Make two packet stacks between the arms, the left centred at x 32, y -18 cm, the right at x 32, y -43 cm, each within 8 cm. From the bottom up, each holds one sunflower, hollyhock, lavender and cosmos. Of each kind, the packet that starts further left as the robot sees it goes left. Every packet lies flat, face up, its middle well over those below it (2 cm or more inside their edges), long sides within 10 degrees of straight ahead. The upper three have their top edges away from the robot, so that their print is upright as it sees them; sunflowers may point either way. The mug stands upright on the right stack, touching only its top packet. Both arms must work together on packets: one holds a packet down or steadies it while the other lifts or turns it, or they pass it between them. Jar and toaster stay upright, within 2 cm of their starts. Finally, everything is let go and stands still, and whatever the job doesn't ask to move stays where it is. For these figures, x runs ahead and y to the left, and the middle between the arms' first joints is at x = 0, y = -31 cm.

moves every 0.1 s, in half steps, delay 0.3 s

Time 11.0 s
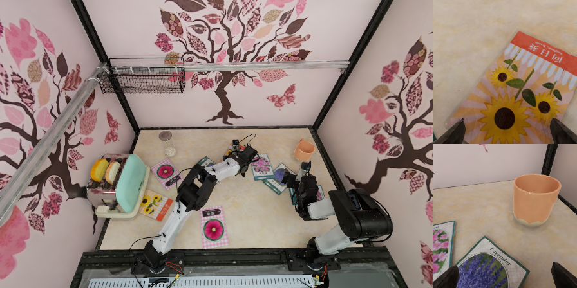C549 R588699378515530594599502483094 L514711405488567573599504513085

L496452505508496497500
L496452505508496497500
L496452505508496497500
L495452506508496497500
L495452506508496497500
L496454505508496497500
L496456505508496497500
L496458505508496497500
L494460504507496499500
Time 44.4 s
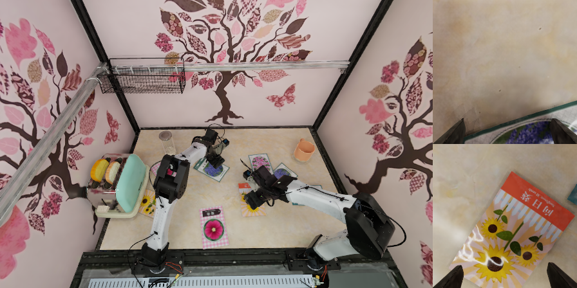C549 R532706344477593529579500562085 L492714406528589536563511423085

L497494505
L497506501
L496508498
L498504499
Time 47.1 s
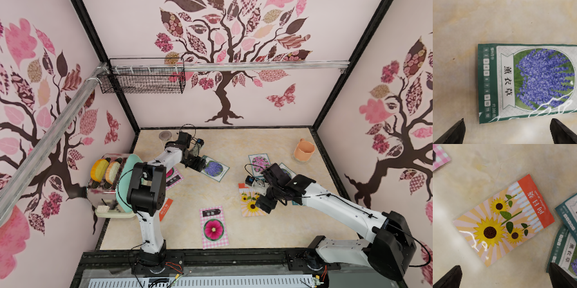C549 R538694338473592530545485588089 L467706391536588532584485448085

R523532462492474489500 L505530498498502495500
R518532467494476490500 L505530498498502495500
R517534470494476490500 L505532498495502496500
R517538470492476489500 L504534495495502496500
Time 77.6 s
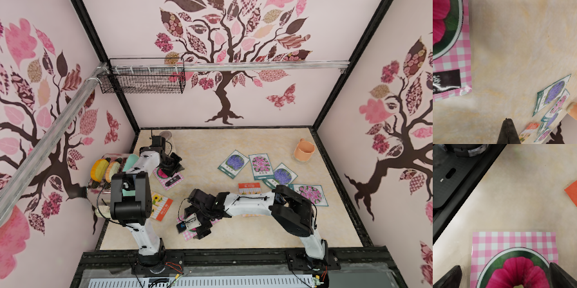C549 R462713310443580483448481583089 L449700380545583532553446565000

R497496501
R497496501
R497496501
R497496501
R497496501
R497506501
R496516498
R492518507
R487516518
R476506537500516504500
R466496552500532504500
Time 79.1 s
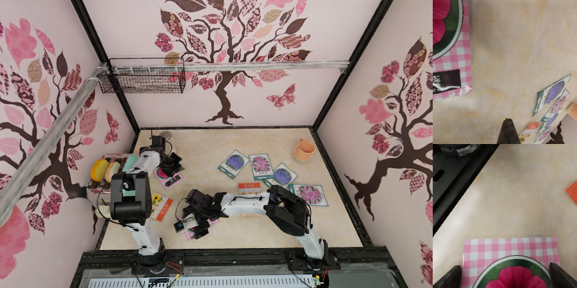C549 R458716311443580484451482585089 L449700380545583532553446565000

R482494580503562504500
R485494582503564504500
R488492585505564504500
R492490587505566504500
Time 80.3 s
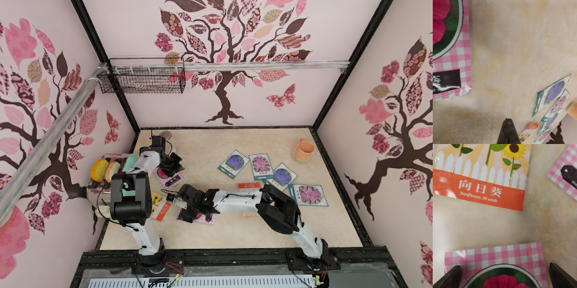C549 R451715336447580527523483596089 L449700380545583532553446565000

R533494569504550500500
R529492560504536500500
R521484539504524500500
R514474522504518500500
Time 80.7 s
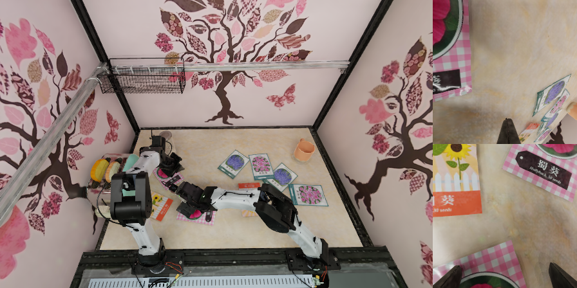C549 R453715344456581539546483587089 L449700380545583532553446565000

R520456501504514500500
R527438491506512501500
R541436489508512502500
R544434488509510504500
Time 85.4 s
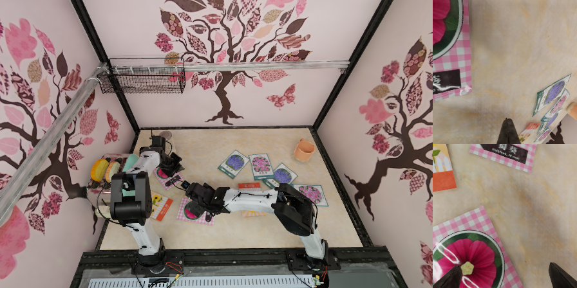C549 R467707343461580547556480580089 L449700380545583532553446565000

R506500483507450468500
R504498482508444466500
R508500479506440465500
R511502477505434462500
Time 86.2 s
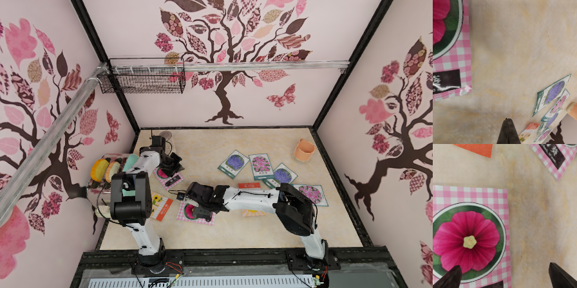C549 R469708338465585539512463592089 L449700380545583532553446565000

R520502467503418461500
R523504467500418462500
R525502467499418464500
R525502467498418468500
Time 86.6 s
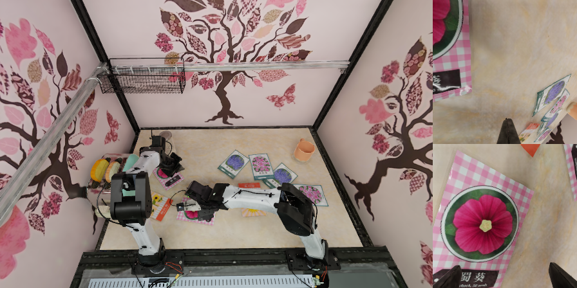C549 R472707335468590531474460588089 L449700380545583532553446565000

R527504466496420467500
R529502467494422471500
R528500469493426472500
R530504470492428474500
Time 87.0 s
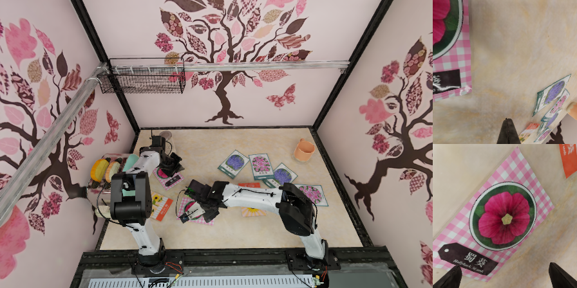C549 R474706331472593523439464570089 L449700380545583532553446565000

R530504470492434476500
R529504472491438478500
R528504474489444481500
R527506475488452483500
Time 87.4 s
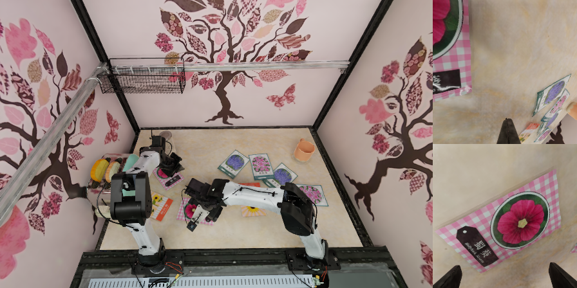C549 R477705328475596515416471545089 L449700380545583532553446565000

R526506479487460485500
R522504482488468488500
R519504484490476489500
R518508486489484490500
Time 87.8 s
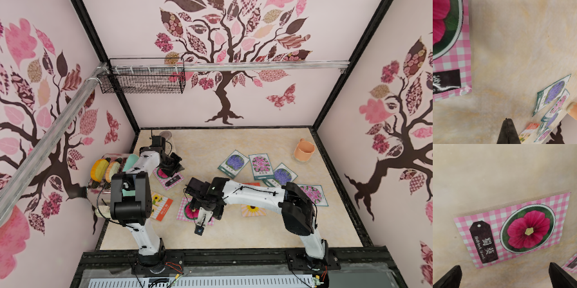C549 R479704326477597510406476523089 L449700380545583532553446565000

R514508489489488490500
R514506489488492492500
R513508491488494492500
R513510491488496492500
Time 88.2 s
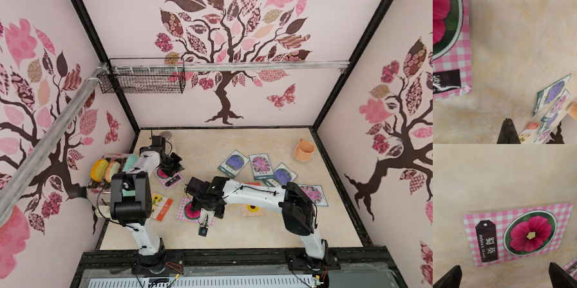C549 R480703325479597507404478514089 L449700380545583532553446565000

R513510491488496492500
R513510491488496492500
R513510491488496492500
R513510491488496492500
R513510491488496492500
R512512493490496493500
R512516494493498492500
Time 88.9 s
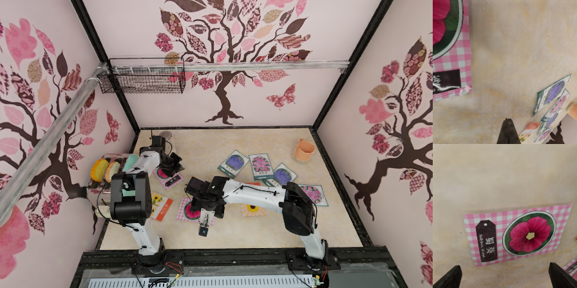C549 R480703325478597507403478513089 L449700380545583532553446565000

R509518495495498493500
R504516495496498494500
R504516497
R504518497
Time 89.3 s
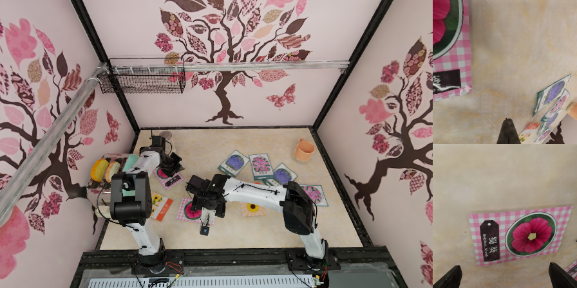C549 R481702324479598503403479512089 L449700380545583532553446565000

R504518497
R504518497
R504530497 L498492472499488502500
R504540497 L494484444499478502500
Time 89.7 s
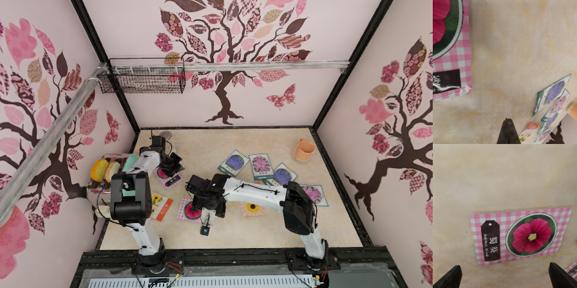C549 R481702324480598503403479512089 L449700380545583532553446565000

R504548497 L489476426499470502500
R506562496 L486476427504464502500
R505568498 L485490429504462502500
R503568499 L485506429499462502500
R501562498 L485512430499460502500
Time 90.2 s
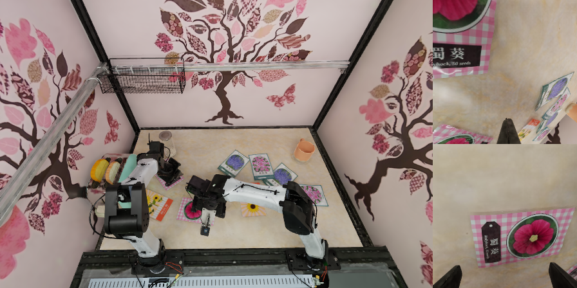C549 R481703324480598503403480512089 L448698370543583535548446569000

R500556500 L484514432501460503500
R501550498 L484518432501460503500
R503542499 L481524433499458502500
R505536498 L480530435499458502500
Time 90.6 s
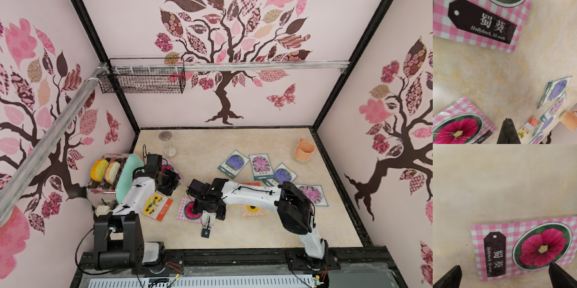C549 R482710324481598502403481512089 L447698356536583542536446576000

R505532498 L480534435499458502500
R506530496 L479538437499458502500
R509530495 L480540444498460504500
R509530495 L480542450496462503500
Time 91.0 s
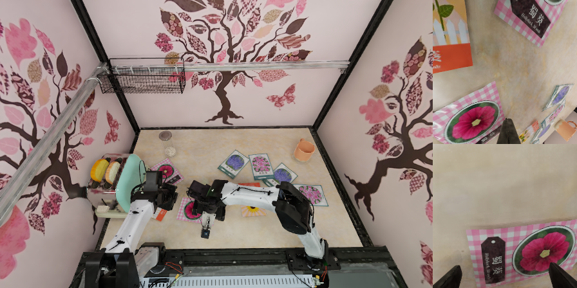C549 R481712324480598503403480511089 L446701343528583548523445581000

R509530495 L481540457495464502500
R509530495 L480530473494472504500
R509530495 L483530485494480504500
R509530495 L485532495494486504500
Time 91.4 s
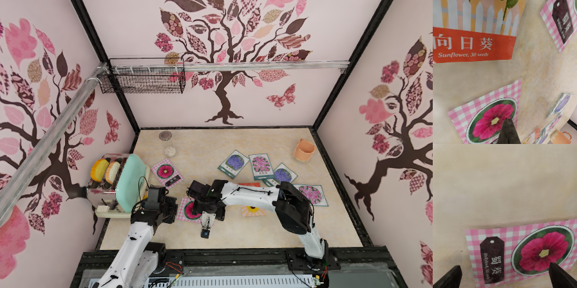C549 R481712324480598503403480511089 L446706333521582553511444582000

R508528497 L488536497496490505500
R505518498 L490530502498492504500
R500506500 L492518507501494503500
L491516509501494503500
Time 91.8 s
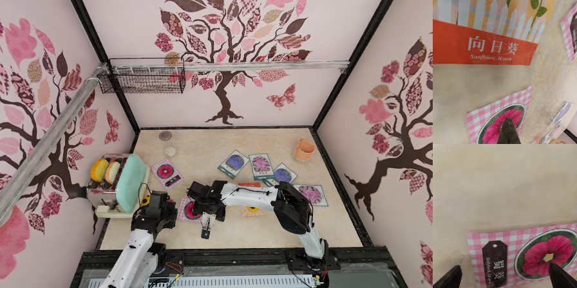C549 R481714324481598502402481512089 L445710330517583553505445583000

L492516507501494503500
L493522505
L491520505
L491514505
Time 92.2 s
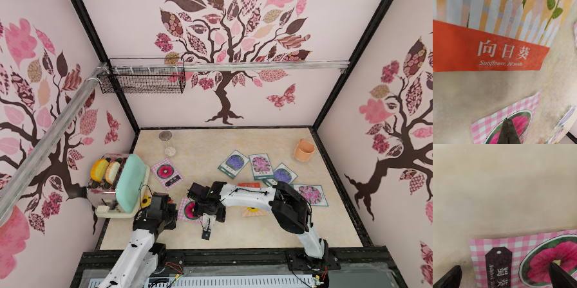C549 R482715323482598502402482512089 L445713330516583553504446584000

L493508505
L493504505
L493504505
L492506503
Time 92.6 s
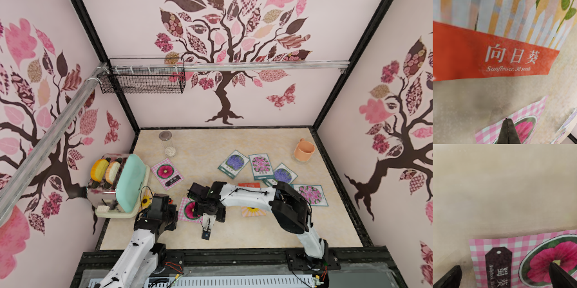C549 R482715323482598502402482512089 L444715330516583553504446584000

L492506503
L492506503
L492506503
L493506501
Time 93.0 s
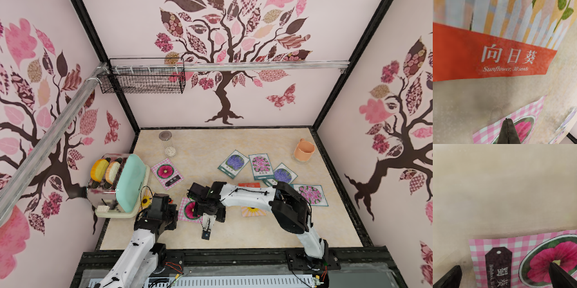C549 R482715323482598502402482512089 L445715330516583553504445584000

L491506500
L490506502
L491506500
L493506501
R499506506500504496500 L486518506
R499514511499506488500 L476528513
R497518512501506489500 L477530511
R503518508500504491500 L489524510
R497512505502504492500 L496522503
R485510508503504495500 L497524496
R472510509503504495500 L496526489
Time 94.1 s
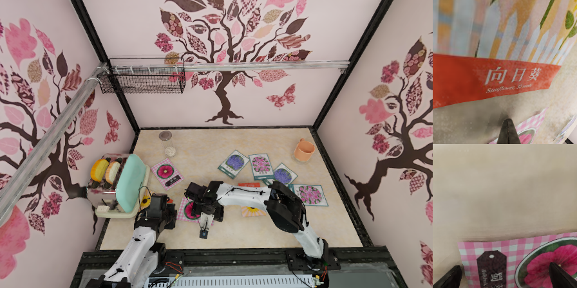C549 R480717324484599501402484512089 L442718332515583554502445584000

R464508510504504497500 L495526487492500503500
R465506508 L495528482492500503500
R467504509 L494528480489500504500
R465500508 L495528478488500503500
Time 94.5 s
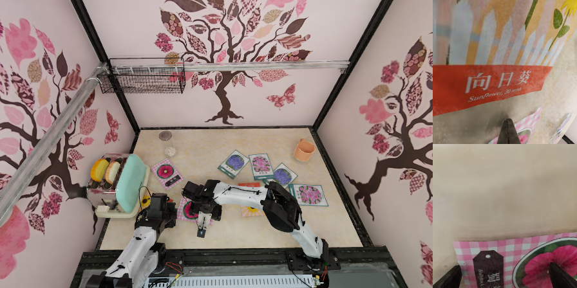C549 R478717325486599500402487513089 L442718334515580557502442581000

R466498506506502505500 L496528476488500503500
R466490506507500508500 L496526476486502502500
R467482504506500510500 L496526476486502502500
R464472505506500510500 L497524474486502502500
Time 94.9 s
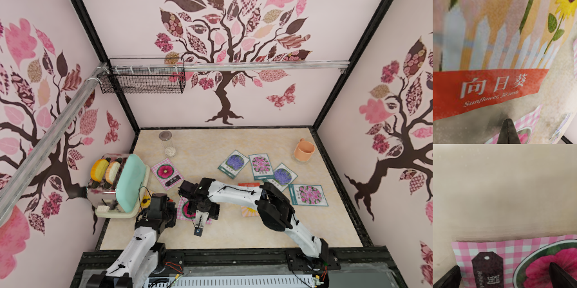C549 R477718326492600499401492514089 L442718335514580559502440580000

R465460503506500510500 L500524473487502500500
R465446503506500510500 L501522476487502500500
R469436500506500510500 L501522476487502500500
R482446496505500507500 L501520476486502502500
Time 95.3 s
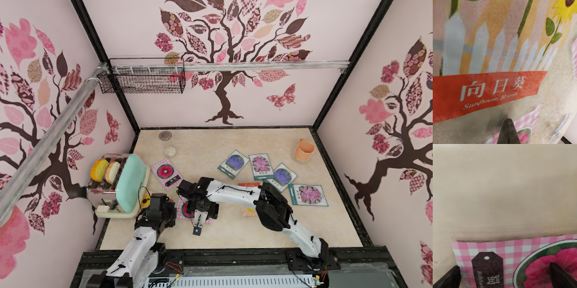C549 R476717327492600499401493515089 L441718335514579559502440580000

R503464488 L499518475486502502500
R536486480500500504500 L499518475486502502500
R551488478502500514500 L498516477486500502500
R552480480504500524500 L500516478486500502500
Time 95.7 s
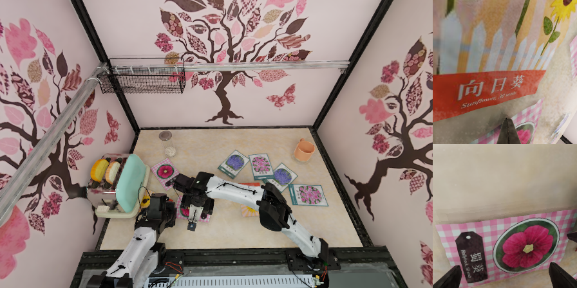C549 R470709329484599502402484514089 L441717335514579559502440580000

R509454495510500534500 L498516477486500502500
R482454509512500544500 L497514479487500500500
R481470511512500544500 L497514479487500500500
R493486505509500537500 L498514481488500501500
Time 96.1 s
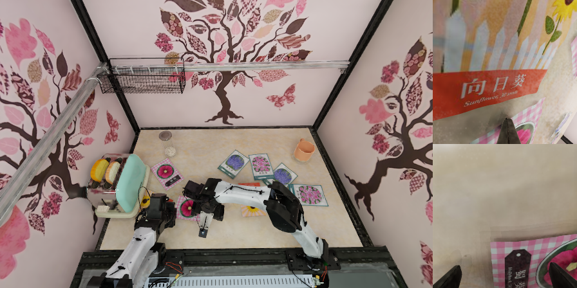C549 R482714324488599499402488514089 L442717335514579559502440580000

R490482506508500535500 L498514481488500501500
R478476509508498530500 L498514481488500501500
R474472508508498524500 L498512481488500501500
R475476506507498519500 L500512482488500501500
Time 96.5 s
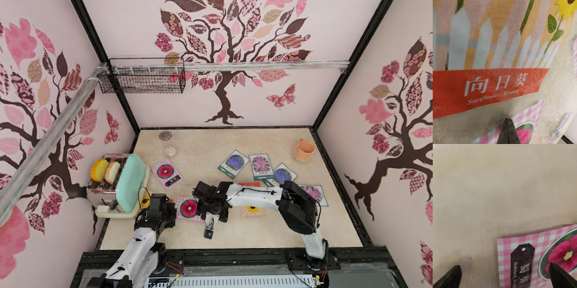C549 R484715324475597502404475515089 L442717334514580559502441580000

R485482504505500513500 L499512484488500501500
R491484500504500511500 L499512484488500501500
R493484501505500509500 L496512485488500501500
R493484501505500509500 L498512486490500502500
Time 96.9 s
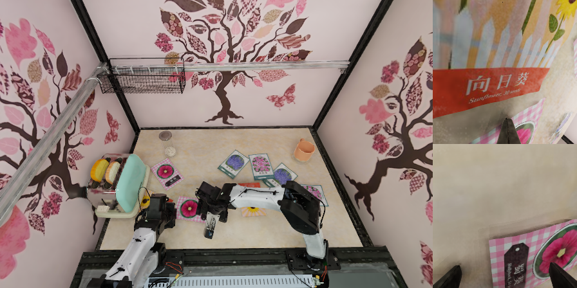C549 R482715325467594504407467514089 L442717334515580558502441581000

R493484501503500508500 L498512486490500502500
R494484499503500508500 L498512486490500502500
R494484499504500506500 L496512485490500502500
R496486498502500505500 L496512485490500502500
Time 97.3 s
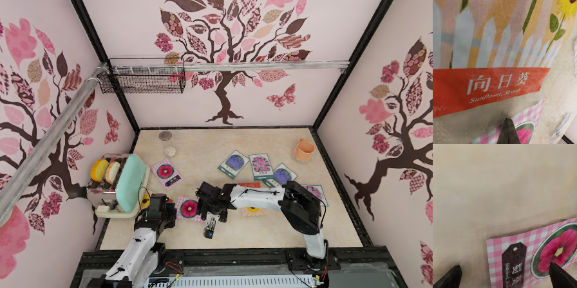C549 R481715325466594504407466514089 L442718334515580558503441581000

R496486498502500505500 L498512486490500502500
R496486498 L498512486490500502500
R499486497 L498512486490500502500
R499486497 L496512485490500502500
